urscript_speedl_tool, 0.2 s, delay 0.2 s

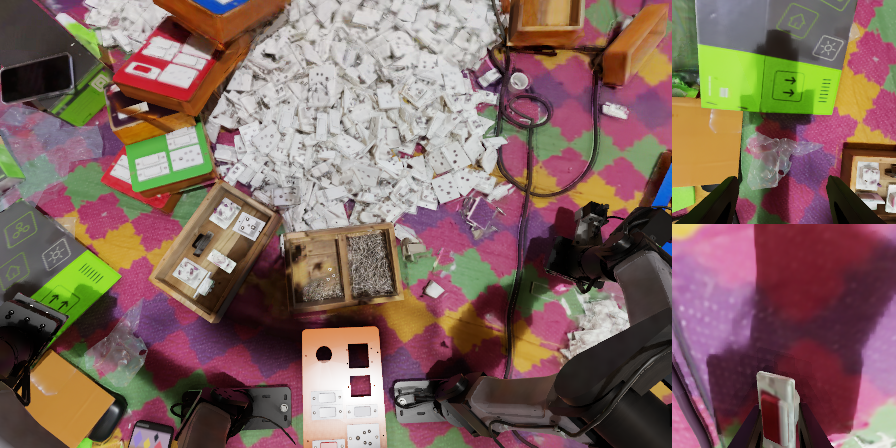R 442 750 116, 7 98 17, 93 0 -37, 25. L -440 568 -17, -36 91 19, 47 0 88, 65. Camera 769, 0 97 25, 100 0 0

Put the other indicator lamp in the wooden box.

speedl(in_tool([0.027, 0.003, -0.120, 0.00, -0.01, 0.00]), a=5) # right
rq_move(255) # right
speedl(in_tool([0.000, 0.000, 0.000, 0.00, 0.00, 0.00]), a=5) # left
rq_move(76) # left
